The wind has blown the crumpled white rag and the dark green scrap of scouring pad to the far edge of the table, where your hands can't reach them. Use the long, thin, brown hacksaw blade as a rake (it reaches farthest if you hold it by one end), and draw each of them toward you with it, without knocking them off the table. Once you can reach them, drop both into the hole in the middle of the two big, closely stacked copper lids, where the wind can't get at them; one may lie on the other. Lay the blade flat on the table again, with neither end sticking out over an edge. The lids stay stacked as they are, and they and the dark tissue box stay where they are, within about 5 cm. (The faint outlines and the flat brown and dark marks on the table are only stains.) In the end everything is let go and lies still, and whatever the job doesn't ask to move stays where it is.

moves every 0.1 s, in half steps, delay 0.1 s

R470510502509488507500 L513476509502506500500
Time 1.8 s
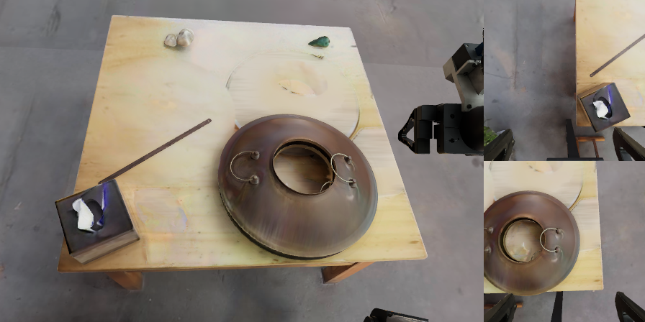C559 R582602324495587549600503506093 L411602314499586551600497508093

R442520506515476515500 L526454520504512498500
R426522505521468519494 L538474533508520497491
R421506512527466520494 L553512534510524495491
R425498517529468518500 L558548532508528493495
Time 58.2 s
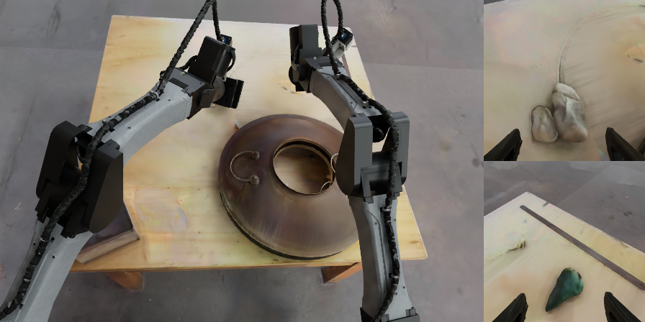C559 R572659416558552563571504430073 L501657397522564574596497473080

R496492496504504498500
R496492496
R496494498
R496494498
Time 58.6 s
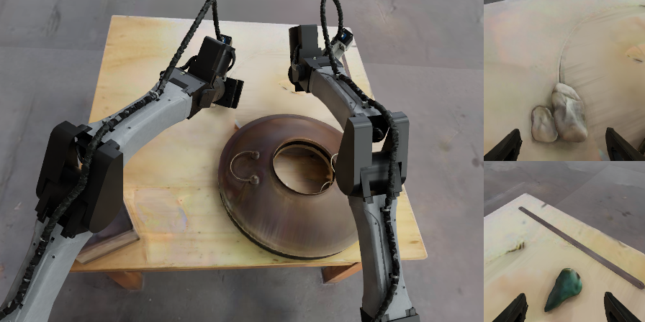C559 R572659416559551563571505429073 L501657397522564574596497473080

R498496498
hold
hold
hold
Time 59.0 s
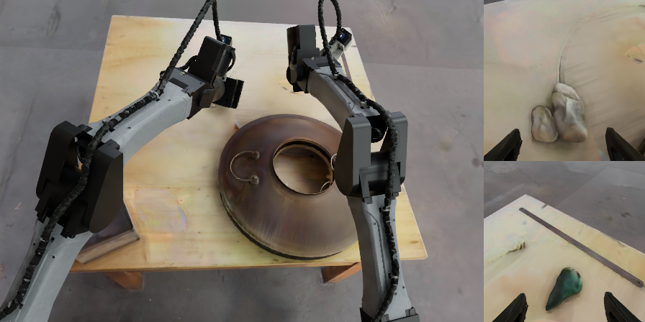C559 R572659416560550563570505429073 L501657397522564574596497473080

R509516511502502500500 L507518512504496498500
R520534521504504500500 L516538521506494498500
R526550528504506500500 L518556531506494498495
R530558528502506500500 L518574531504492500495
R528542522502506500500 L513570519502494502500
R527528518504504502500 L507560514502494502500
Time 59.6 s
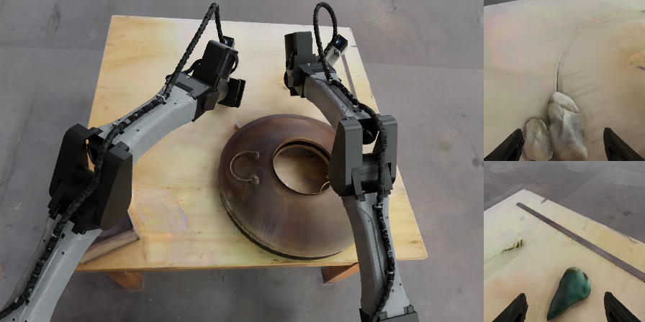C559 R574668419561550561569504428073 L503664401522562575597497475076

R521516517504504502500 L507542514504494502500
R515512515 L505530516504494500500
R513518513 L503534514
R515526507 L501540510
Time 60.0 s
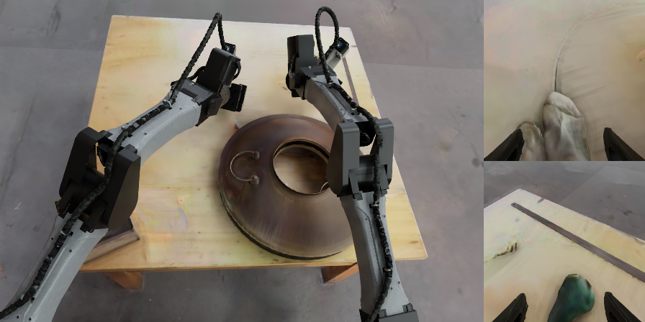C559 R574670421562549562568506427073 L504666403522561576597496475076

R517526507 L501544508
R517520509 L501544508
R515518509 L498544506
R513516509 L498542504
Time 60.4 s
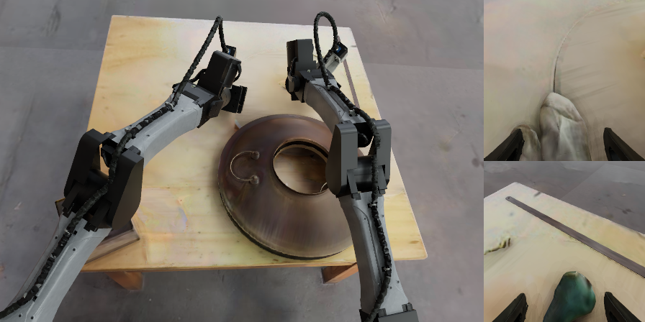C559 R575673421562549561568505427073 L504669403522561576597496475076

R511514509 L498536504
R509512507502500500495 L498536502500496502495
R508510505502500500495 L496538500500496502495
R510508505502500500493 L496538500498496502493
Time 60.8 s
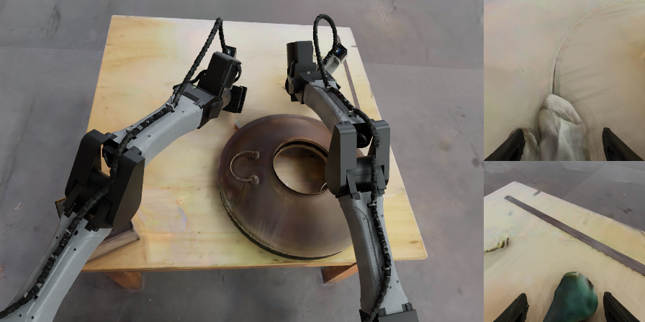C559 R575673421562549562568506427069 L505668404522560577597496475072

R510508503500500500493 L496540498498496502493
R510512501498500500493 L494542496496496504493
R510512499498500500493 L494540496496498504493
R508512499498500500493 L496532496496498504493
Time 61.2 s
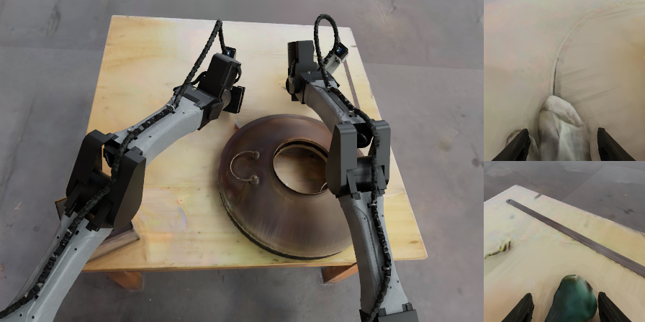C559 R576673422562548562567508426059 L504671404521560577597496477062

R502512500498498500493 L498518496498500502493
R498510500496498500493 L500512496498500502493
R496510498496498500493 L502512494496502500493
R496506500498498500493 L503510492496502500493
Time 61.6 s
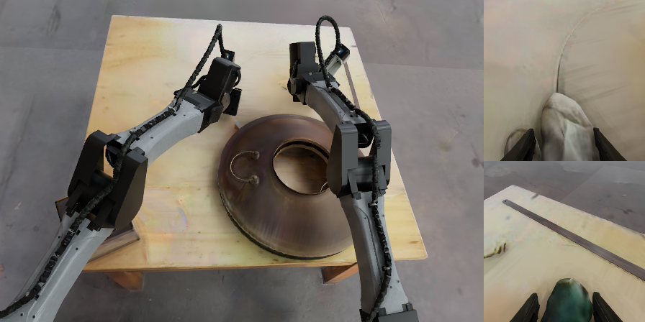C559 R577675422563548561567507426049 L504672405519559578598497478052

R496498500498498500493 L503510492496502500493
R496498500500498500493 L501512492496502500493
R496498500500498502493 L499512492494502502493
R498498500500500502493 L497514490492502503493
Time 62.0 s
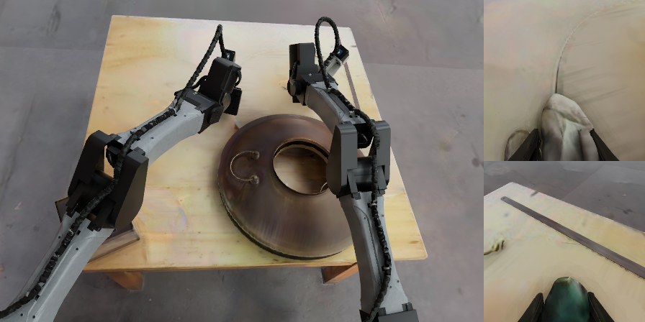C559 R577675422562548562568506427038 L504671405520557579597497478043

R498496500500500502493 L495514490492502503493
R498496500500500500493 L495516488492502503493
R500498500500500500493 L495518488490502505493
R500496500500500500495 L493520486490502505493
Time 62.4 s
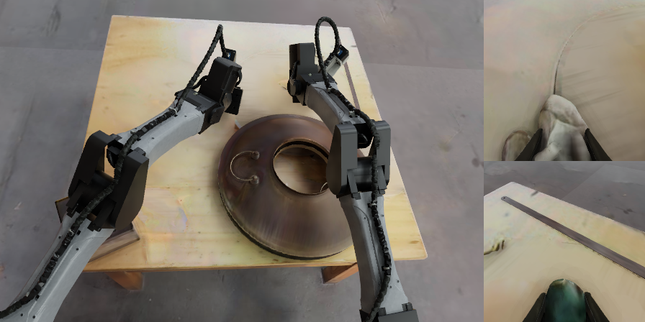C559 R577675422562548562568506427036 L505671406520557580597497478037

R500498500500500500495 L493520486490502505493
R500498500500500500506 L493520486490502505495
L491520487490502505506
L493518488490502505500
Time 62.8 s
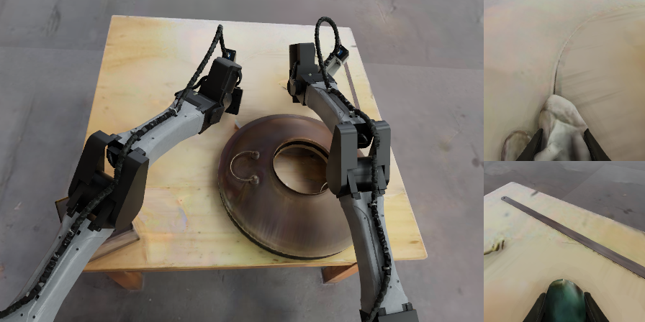C559 R577675422562548562568506427035 L505671406520556580597497478037

L493516488490502505500
L493516488490502505500
L493516488490502505500
L493516488490502505500
L493516490490502505500
L493516490490502505500
L493516490490502505500
L493516490492502503500
L495516490492500503500
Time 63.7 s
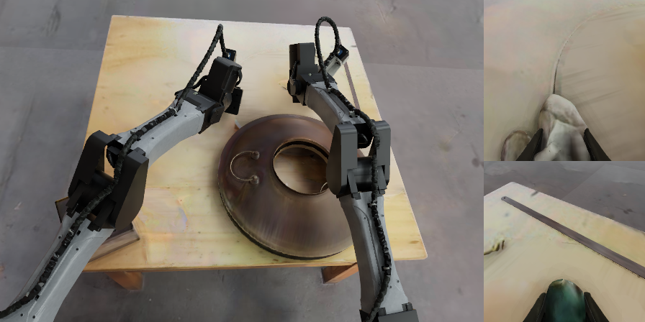C559 R577675422562548562568506427035 L505671405521557579597497477037

L495516490494500502500
L497516490494502502500
R498476496498498502500 L495500492494500502500
R497456492496496502500 L495486490494500502500
R490418475488488505500 L497460484494504502500
R483384457482480507500 L495438482494508502500
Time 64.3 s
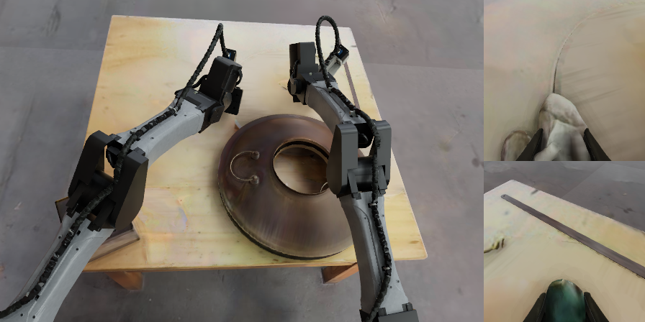C559 R576673419559554560570502428035 L505671404521560577597497476037

R476352448481474509500 L496412478496512502500
R475334452485472511500 L501386480502514500500
R470348440483470511500 L508366477508518497500
R466382422473466510500 L513342481516522495500
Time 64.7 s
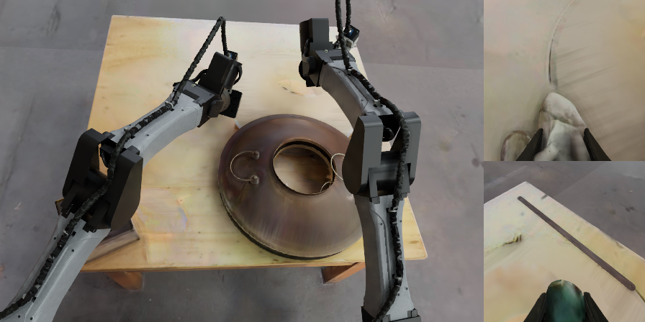C559 R573649411548562562579502438034 L504670395523572566595498469037

R476436438474474506500 L514342501523516490500
R485472461484484503500 L516348521531510486500
R481490455482484503500 L521352517533512486500
R473488436480478505500 L524354504531518486500
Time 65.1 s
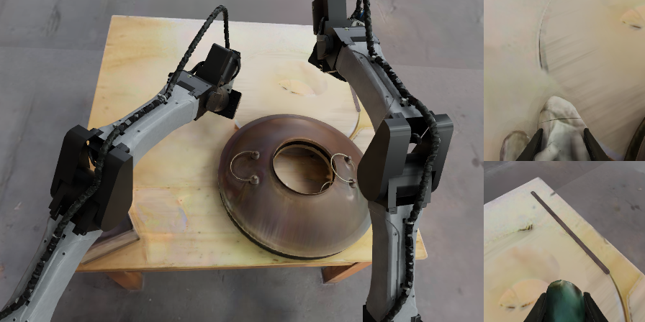C559 R570646403540571558584496446034 L504666390527574561592497462036

R478472445488482505500 L523354510531516486500
R480452471500488504500 L522350527537510483500
R484450497510492503500 L521356537539504483500
R479464483502490502500 L522360529537508485500
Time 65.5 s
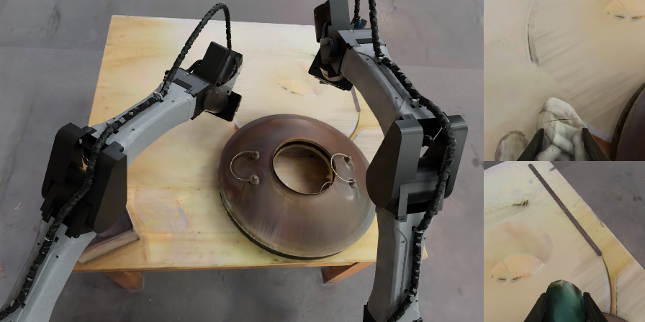C559 R569644397536575555587495450034 L505663388531575558590496457036

R471468456494482504500 L527356512535516485500
R473466458496484504500 L525356514535514483500
R480462471500488504500 L522354523537510483500
R486464495506494502500 L523360534539504483500
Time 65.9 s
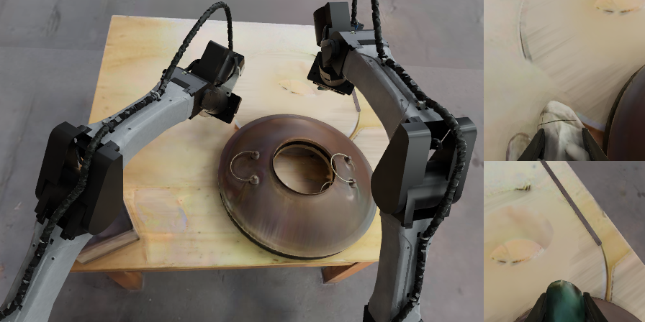C559 R566643391531579553590495456034 L506661385535576555587495451034

R480476469498488504500 L527364518535512483506
R472478450492482505500 L530362506535518483500
R500500500500500500500 L500500500500500500500
R500500500500500500500 L500500500500500500500
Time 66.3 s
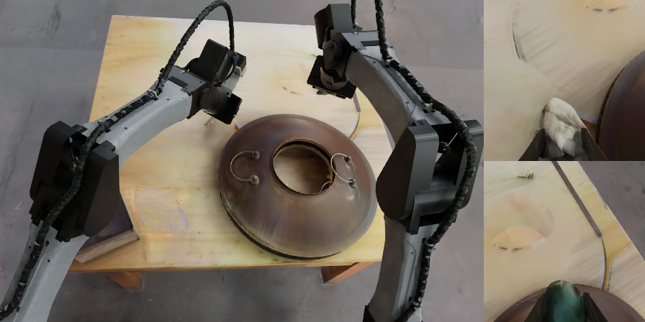C559 R565643387528582551591494460034 L505662381536579550585494448034

R503502510 L503494512
R502510500 L510470523514498495500
R502510500 L515452535521498490500
R504510500 L517448539523498488500
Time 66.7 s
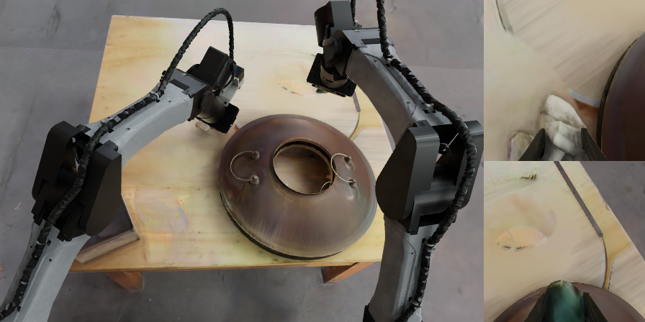C559 R565643388527582551591494460034 L504667378534583545585493448034

R504508500 L517446539523498488500
R504508500 L517446539523498488500
R502504502 L517448539523498490500
R500500504 L515448539523498490500
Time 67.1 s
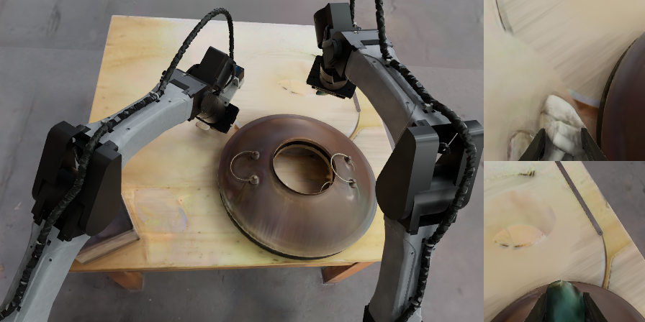C559 R565644387528582550591493460034 L504666378534582545585493448034

R500498506 L513452535521498490500
R502496506 L512456529518498493500
R502496504 L510462521514498493500
L505468514510498495500
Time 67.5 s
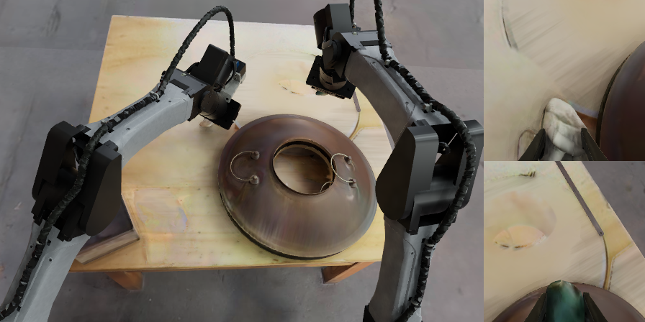C559 R565644388528582551591494460034 L506663382537578551585494448034

L503476508506498498500
R496488494502498500500 L505450510512500495500
R489476487504494502500 L511422511520502493500
R485464481506492502500 L515398515527504488500
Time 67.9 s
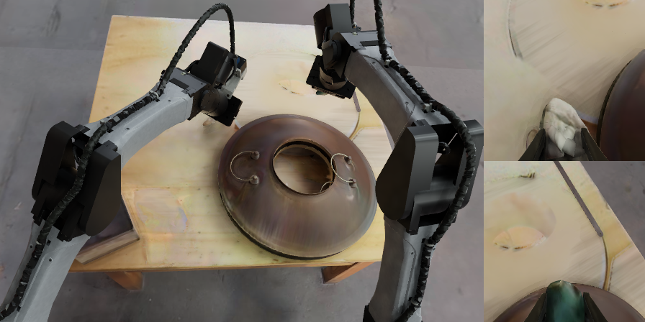C559 R565646386528582550591493460034 L507658384538574555585494448034

R485454483508492503500 L515412511523504490500
R483446493510492503500 L517420507523506490500
R484454499510492503500 L516434505520508493500
R486468499506492502500 L518438505522508494500
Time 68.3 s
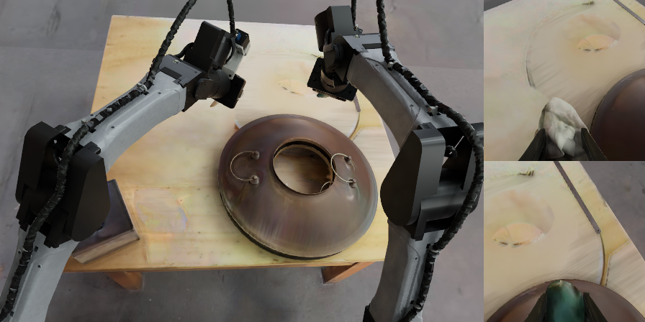C559 R565643385528581552591494460034 L509643387543564564585495447034

R486474499504492502500 L514454501516508497500
R474474470496486504500 L521462480510516499500
R464474440489478509500 L523472458504526502500
R460478423483474509500 L526480446500532504500
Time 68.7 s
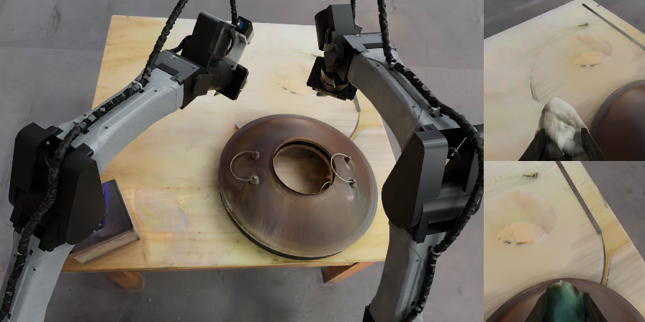C559 R563641383525582552593495464034 L510636387547558567583498444034

R460486415479472512500 L523492454498526504500
R460498411475472510500 L518504467496520504500
R460508411471472510500 L510520475494512504500
R459510409471472510500 L507526479492510505500
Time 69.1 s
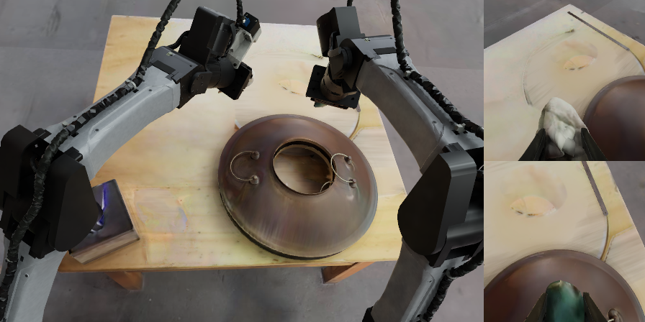C559 R557638370515587547597497476034 L513632384552556564578499437034

R459508405471472510500 L505526480492508505500
R463508408473474510500 L505524482492508505500
R461512409474478508500 L505522482494506504500
R462520411478480508500 L503512488496504502500
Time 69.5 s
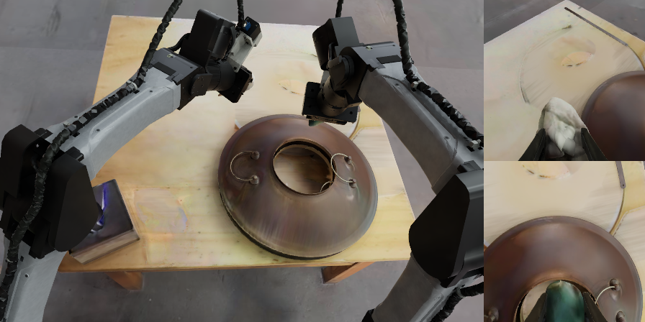C559 R552638358506592538599499488034 L513634382553559562577499436034

R464532410478482506500 L501504492
R468534416482484507500 L500494498
R476546442486490505500 L498492502
R483560465492494505500 L498494502
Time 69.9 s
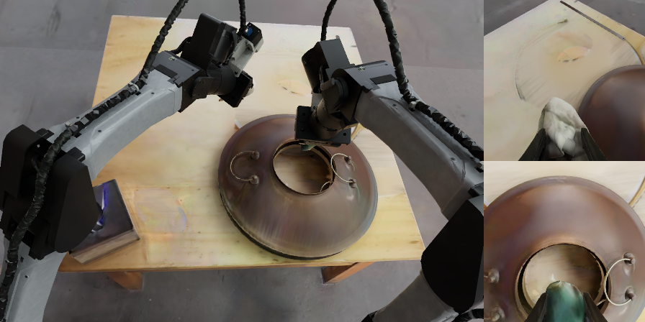C559 R548645344502596529600499497033 L513635381553560560576499435034

R487572489496498504500
R490576501
R491574509502500506500
R489580513502498506500
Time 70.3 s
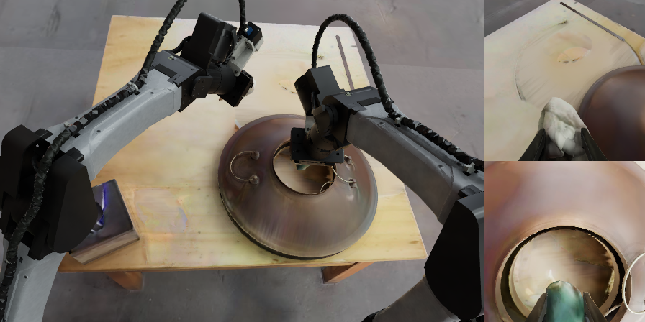C559 R548656342501596529600500497033 L513635381553560560576499435034

R491572511500498504506
R491562511
R493544509
R492536507
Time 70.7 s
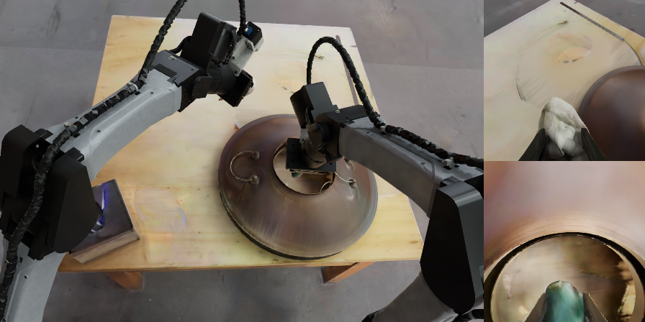C559 R547663343500595531600501497033 L513635381553560560576499435034

R496530500496500502515
R496528496494500500515
R498524494492500501510
R497524492492500501500
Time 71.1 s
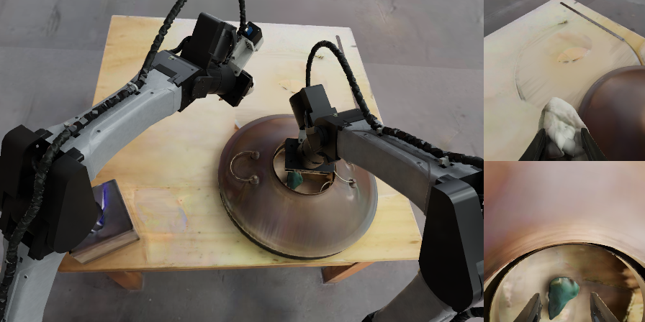C559 R547664344500595532600501497047 L513635381553560560576499435034

R497524492490500501500
R499524492490500501500
R499490490492500501500
R499448492
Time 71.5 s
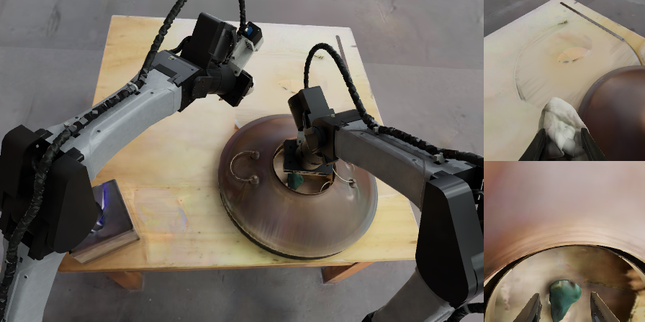C559 R547666343500596528600501498048 L513635381553560560576499435034

R500420496
R498394502
R502384496
R503388490
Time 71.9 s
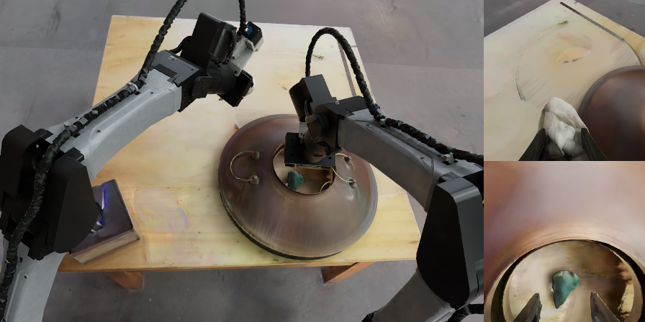C559 R546654344499596529600501498048 L513635381553560560576499435034

R521396478
R536406471
R544414467
R536432475
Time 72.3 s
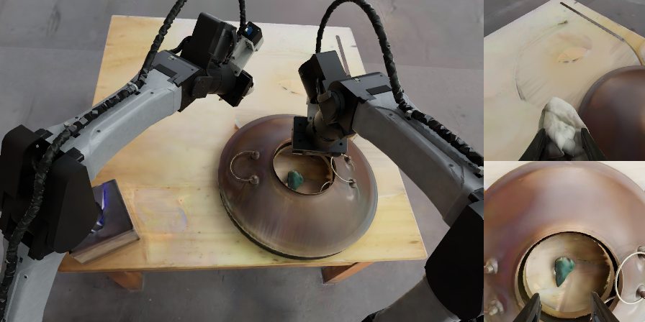C559 R548643342499596529600502497048 L513635381553560560576499435034

R534444476
R534454477
R537456479
R535454483
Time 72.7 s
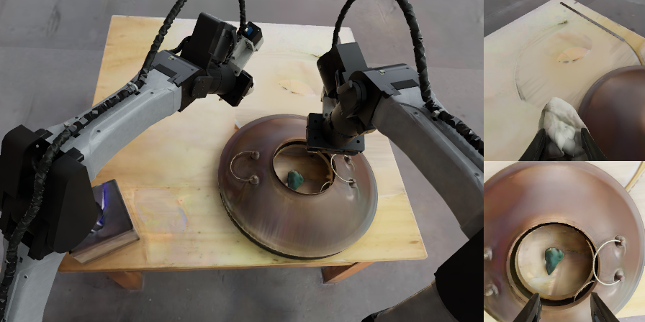C559 R554639340500596527600501497048 L513635381553560560576499435034

R527456486
R521460486504496502500
R519462489504496502500
R517462491506498502500
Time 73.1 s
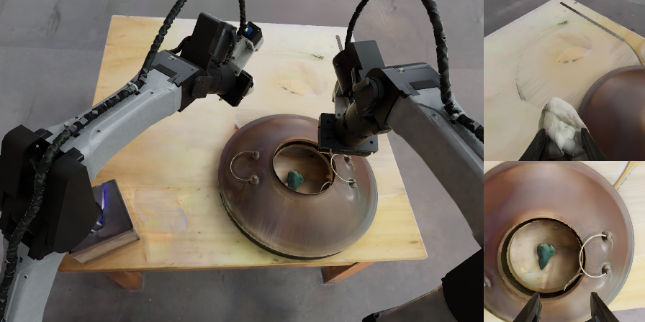C559 R557637338500597526600501497048 L513635381553560560576499435034

R517460491506498502500
R516460493506498502500
R514464495506498502500
R510468497506498502500
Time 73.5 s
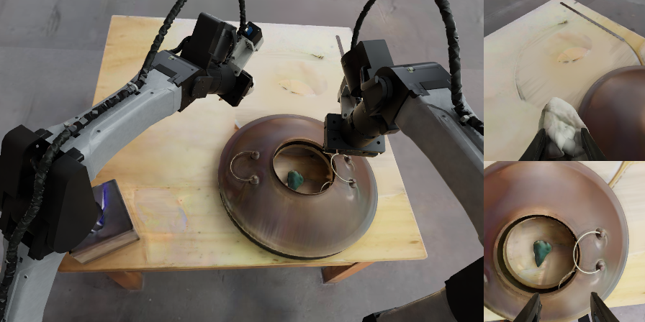C559 R559635337500597526600501497048 L513635381553560560576499435034

R506470498506498502500
R504470498508498501500
R504470498508500501500
R504470498508500501500
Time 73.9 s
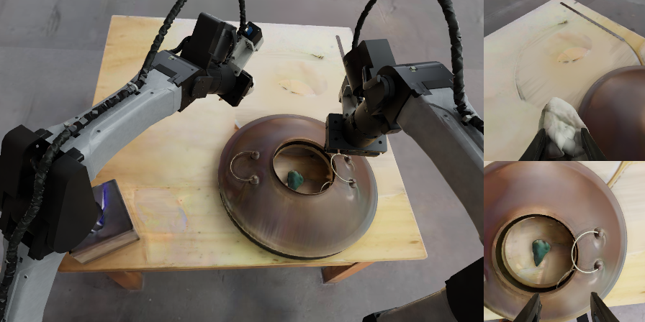C559 R559635337500597526600501498048 L513635381553560560576499435034

R504474498506500502500
R504484500
R502494500
hold
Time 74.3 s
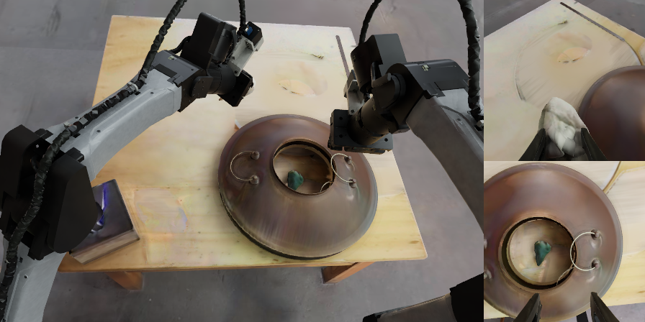C559 R560631337499596529600501498048 L513635381553560560576499435034

hold
hold
hold
R526494492504500500500 L521500480498506502500
R553486482508500499500 L539500463496510502500
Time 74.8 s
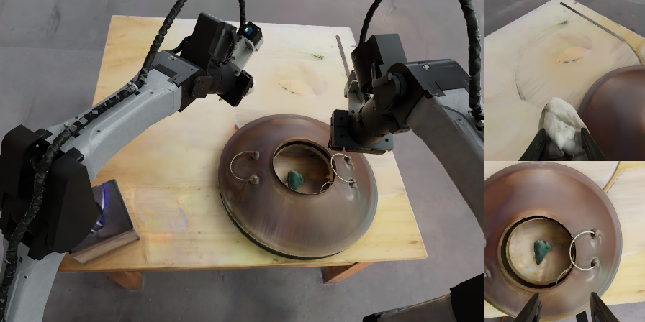C559 R562631337499596529600502498048 L514635381553559560575499434034

R576478475512500499500 L554502446496514502500
R582478468512498499500 L563504433494516504500
R576482471512494497500 L561506429492516507500
R572490473510492497500 L553506432490514507500
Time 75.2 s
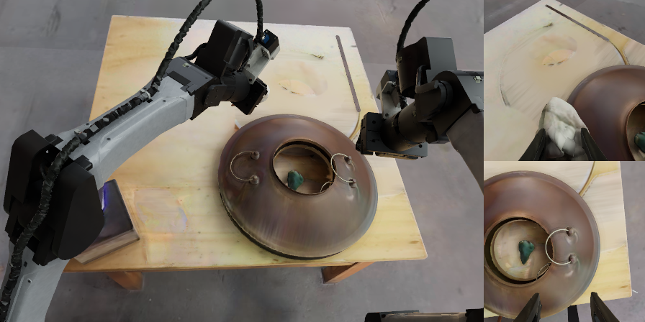C559 R575625332501593536600501494048 L524635373558560556570499429034

R570492473510490497500 L547504434490514507500
R570490475510490499500 L548500436492514507500
R569488477512488499500 L549500434492514507500
R569488477512488499500 L551506434491514509500
